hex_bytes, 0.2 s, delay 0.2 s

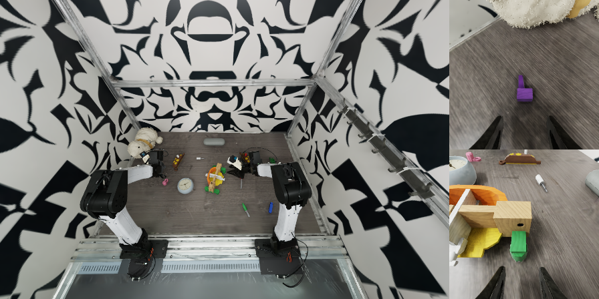R 39 759 451, -81 53 25, 27 -3 96, 36. L -442 767 467, -52 71 48, 67 0 74, 46. Camera 801, 0 78 63, 100 -1 0

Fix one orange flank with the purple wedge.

8008008008018098089B68008008008008008007D7
